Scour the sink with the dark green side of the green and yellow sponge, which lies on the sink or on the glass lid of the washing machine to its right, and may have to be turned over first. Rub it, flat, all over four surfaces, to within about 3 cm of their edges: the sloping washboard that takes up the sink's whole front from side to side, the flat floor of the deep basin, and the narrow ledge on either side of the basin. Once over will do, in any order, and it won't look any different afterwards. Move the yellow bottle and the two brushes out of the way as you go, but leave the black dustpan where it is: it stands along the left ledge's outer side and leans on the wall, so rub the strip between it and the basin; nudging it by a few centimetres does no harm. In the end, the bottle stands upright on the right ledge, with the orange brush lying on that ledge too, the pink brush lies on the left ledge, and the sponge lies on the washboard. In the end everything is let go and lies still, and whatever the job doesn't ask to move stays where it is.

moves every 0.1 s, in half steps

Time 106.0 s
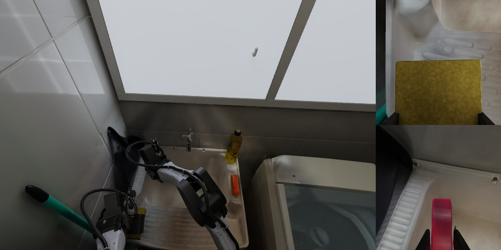C545 R454699389484567573598504518022 L443705314502593537600499497071

R369508563500508506500 L497476516512506505500
R399530545502508508500 L497478516512504505500
R453560523501508504500 L494480514509502503500
R485576513501506502500 L495482512509500501500
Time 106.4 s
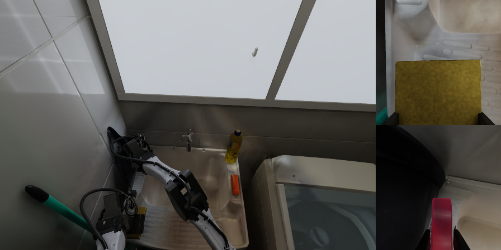C545 R439702397483566573598507517022 L443704315503592539600499494071

R497566505 L495486510507500502500
R499562496 L497488509
R504566492496504495500 L497490509
R508570493496504495500 L496490508
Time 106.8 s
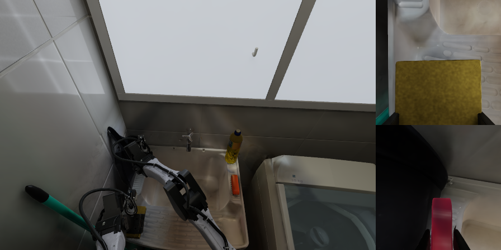C545 R439705397481564574598508517022 L443703315502592540600500494071

R508564493496504495500 L498492507
R506556494496504493500 L499496504
R505546496496504495500
R505544496496504495500
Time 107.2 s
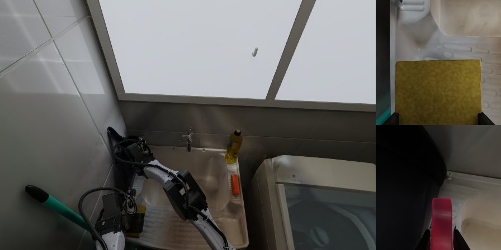C545 R439707397482565574598508517022 L443702316502591541600500494071

R503542497496504495500
R505542496496504495500
R503534497
R499516498
